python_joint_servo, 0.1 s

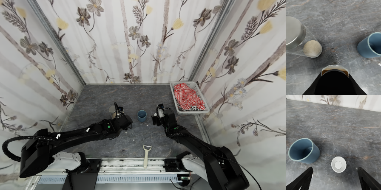R joints 21 68 24 9 -1 2, 313 -181 106, 75 31 -58, 35 -94 -4, 86. L joints -56 84 51 -30 -31 -47, 259 80 116, 65 -3 -76, -5 -100 0, 43. Camera -58 -59 804, 63 -1 -77, -1 -100 1
right.servo_j([0.367, 1.192, 0.421, 0.154, -0.015, 0.036])
right.gripper.move(0.086)
left.servo_j([-0.975, 1.470, 0.890, -0.524, -0.547, -0.816])
left.gripper.move(0.043)

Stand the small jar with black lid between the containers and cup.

right.servo_j([0.550, 1.088, 0.527, -0.278, -0.020, 0.430])
right.gripper.move(0.055)
left.servo_j([-0.831, 1.678, 1.038, -0.330, -0.461, -0.594])
left.gripper.move(0.000)
